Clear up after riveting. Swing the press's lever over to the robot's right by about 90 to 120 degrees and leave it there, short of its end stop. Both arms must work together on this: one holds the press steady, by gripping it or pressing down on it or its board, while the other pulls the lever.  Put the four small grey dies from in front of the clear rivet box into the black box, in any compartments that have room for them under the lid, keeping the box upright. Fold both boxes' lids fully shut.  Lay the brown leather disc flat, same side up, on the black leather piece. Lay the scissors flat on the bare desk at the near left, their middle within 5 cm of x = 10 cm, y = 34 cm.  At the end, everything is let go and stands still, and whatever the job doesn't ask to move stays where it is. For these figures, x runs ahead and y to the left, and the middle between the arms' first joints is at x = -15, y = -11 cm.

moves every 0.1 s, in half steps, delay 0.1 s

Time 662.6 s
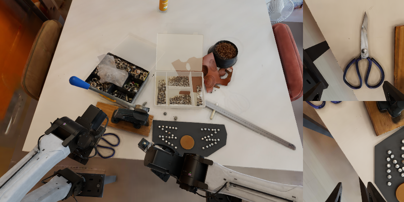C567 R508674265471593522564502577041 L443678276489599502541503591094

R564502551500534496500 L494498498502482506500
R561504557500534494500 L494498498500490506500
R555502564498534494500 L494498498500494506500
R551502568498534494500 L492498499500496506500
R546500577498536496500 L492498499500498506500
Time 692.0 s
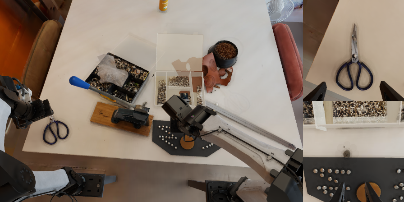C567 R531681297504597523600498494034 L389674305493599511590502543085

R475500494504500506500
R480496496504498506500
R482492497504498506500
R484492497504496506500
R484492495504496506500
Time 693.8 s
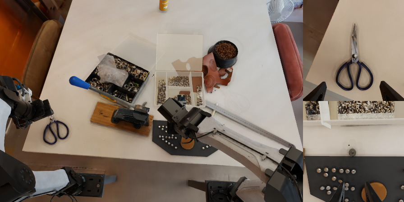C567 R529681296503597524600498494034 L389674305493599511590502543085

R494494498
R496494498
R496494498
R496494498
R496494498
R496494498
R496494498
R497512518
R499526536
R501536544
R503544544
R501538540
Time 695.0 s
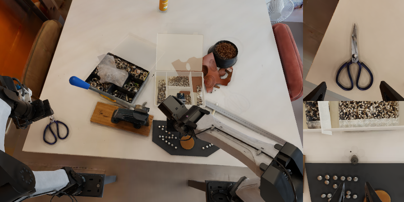C567 R528684300502597525600500493034 L389674305493599511590502543085

R497530534
R498526530
R498518524
R498516520
R499518518
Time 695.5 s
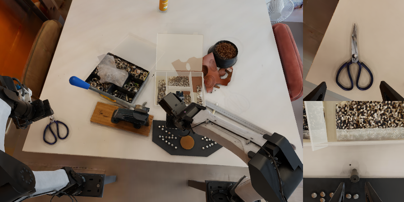C567 R528689304502597525600500493034 L389674305493599511590502543085

R499522518
R501524518
R503524516
R503518512
R503514510
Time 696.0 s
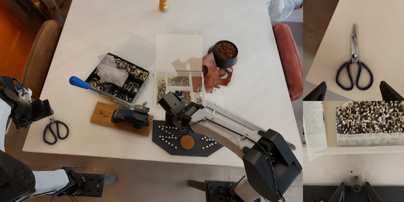C567 R528692306501597526600501493034 L389674305493599511590502543085

R504512506
R506512506
R506512504
R506512504
R506512504
R506512504
R506512504
R504510504
R502506502
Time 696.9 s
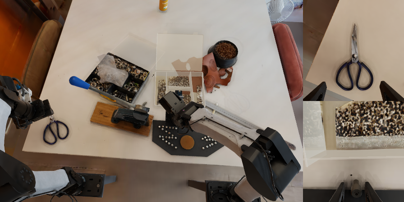C567 R528693307501597525600500494034 L389674305493599511590502543085

hold
hold
hold
R500500500500498500495
R500500500500500500495
R500500500500500500494
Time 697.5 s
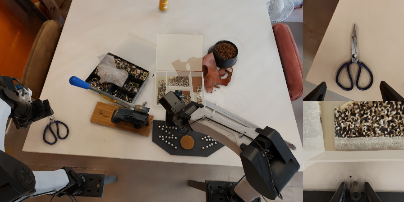C567 R528693307501597525600500495031 L389674305493599511590502543085

R500500500500500500494
R500500500500500500494
R500500500500500500494
R500500500502500500494
R500500500500500500494
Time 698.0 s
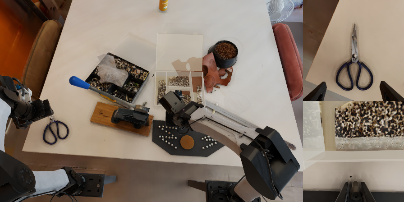C567 R528693307501597525600500495020 L389674305493599511590502543085

R502500500500500500494
R502500498500500498494
R502500498500500498495
R502500498500500498495
R502500498500500498495
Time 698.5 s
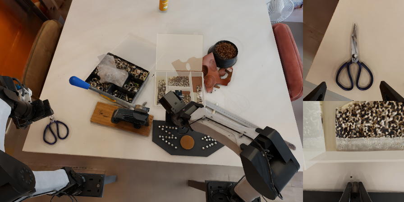C567 R528693307501597525600501495014 L389674305493599511590502543085

R502500500500500498507
hold
hold
hold
R502462494
R501422490
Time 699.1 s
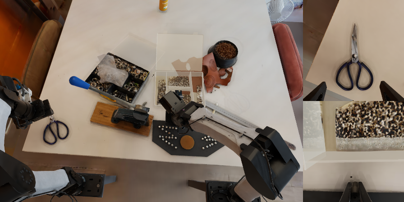C567 R528693307501597525600500495014 L389674305493599511590502543085

R491392493504494502500
R480370498510490505500
R461394515515476507500
R446428530517464507500
R460464525512470503500
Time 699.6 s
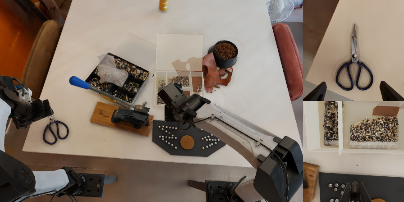C567 R524676310496595530600503503014 L389674305493599511590502543085

R452478534514464503500
R437482545517460507500
R439480541515466509500
R430472550519462513500
R424468554521458514500
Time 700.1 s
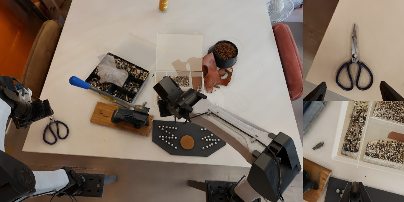C567 R517674317490594534598502522014 L389674305493599511590502543085

R433472545519464513500
R430470552519462513500
R426468556521458512500
R436470549519464513500
R430468552521462514500
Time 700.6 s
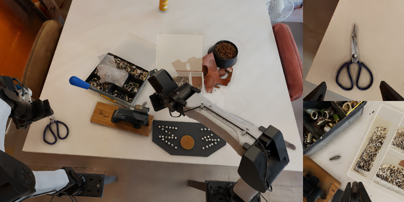C567 R506672326478590539590503544014 L389674305493599511590502543085

R428466554521458514500
R436466551519466515500
R434466555519464517500
R432464557521460514500
R440466549519466515500
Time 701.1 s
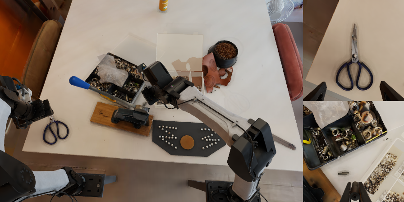C567 R497670333468586540580502560014 L389674305493599511590502543085

R436476549519462515500
R429482548519456515500
R422506552515458513500
R423528544511464509500
R432540531504470506500
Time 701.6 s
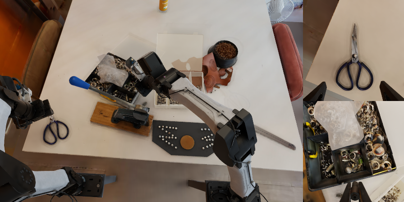C567 R485672343456581537563499577014 L389674305493599511590502543085

R440542523502476506500
R445540518502482506500
R451536512502488506500
R453534510503490508500
R460516503503492508500
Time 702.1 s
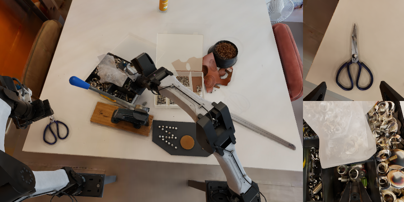C567 R479684348454583533557499582014 L389674305493599511590502543085

R464496501505492510500
R472486498505494510514
R474484500505494510514
R474484500503494510509
R474486498503494510500
